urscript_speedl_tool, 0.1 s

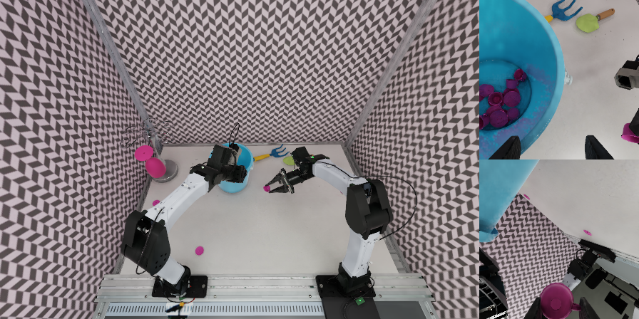R 112 718 436, -88 44 -17, 42 58 -70, 31. L -13 672 487, 46 71 54, 88 -27 -40, 52. Camera 887, -2 77 64, 100 2 0

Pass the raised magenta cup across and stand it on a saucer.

speedl(in_tool([-0.026, -0.051, 0.027, 0.17, -0.16, 0.42]), a=5) # right
rq_move(189) # right
speedl(in_tool([-0.081, 0.069, -0.016, -0.29, 0.40, -0.41]), a=5) # left
rq_move(112) # left
